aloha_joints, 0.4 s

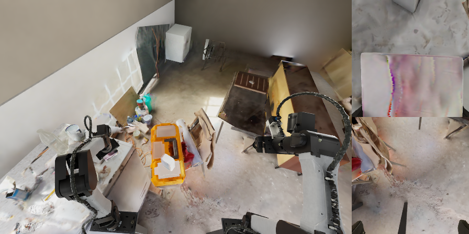R joints -13 77 98 -83 -6 -12, 278 -356 318, 48 -1 -88, 1 -100 1, 93. L joints 17 100 60 -30 -13 -31, 344 457 54, 25 31 -92, 77 -64 0, 86. Camera -59 24 865, 66 3 -75, 5 -100 1
[0.304, 1.747, 1.045, -0.525, -0.221, -0.534, 0.92, -0.219, 1.347, 1.713, -1.449, -0.096, -0.206, 1.00]

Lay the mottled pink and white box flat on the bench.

[0.301, 1.805, 0.989, -0.430, -0.224, -0.555, 0.48, -0.219, 1.347, 1.713, -1.449, -0.096, -0.206, 1.00]
